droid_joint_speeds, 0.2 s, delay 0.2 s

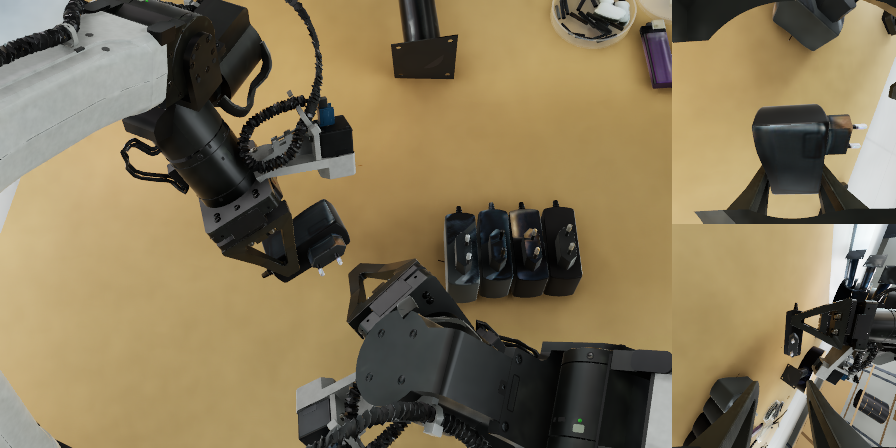R joints 75 82 43 -5 29 -72, 172 29 125, 62 49 -61, 40 47 79, 47. L joints -22 108 73 -68 30 45, 234 122 70, -37 -40 -84, -79 -33 51, 44. Camera -4 0 701, 38 10 -92, 3 -99 -10

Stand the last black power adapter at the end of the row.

[0.01, 0.04, 0.02, 0.00, 0.01, 0.00, 0.49, 0.00, 0.01, 0.00, -0.02, 0.04, 0.09, 0.58]
